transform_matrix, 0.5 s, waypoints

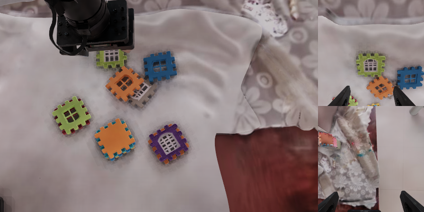R 270 -438 310, 45 2 -89, 1 -100 -2, 95. L 244 116 59, 4 -4 -100, -9 -100 4, 66. Camera -118 13 711, 36 4 -93, -11 -99 -9
right matrix: 0.891 0.013 0.453 0.270 0.002 -1.000 0.024 -0.438 0.453 -0.020 -0.891 0.310; gripper: 0.095
left matrix: 0.995 -0.087 0.045 0.244 -0.085 -0.996 -0.041 0.116 0.048 0.037 -0.998 0.059; gripper: 0.066

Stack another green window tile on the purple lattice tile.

right matrix: 0.891 0.012 0.454 0.270 0.002 -1.000 0.024 -0.438 0.454 -0.021 -0.891 0.310
left matrix: 0.995 -0.068 0.067 0.261 -0.066 -0.997 -0.028 0.116 0.069 0.024 -0.997 0.031; gripper: 0.067
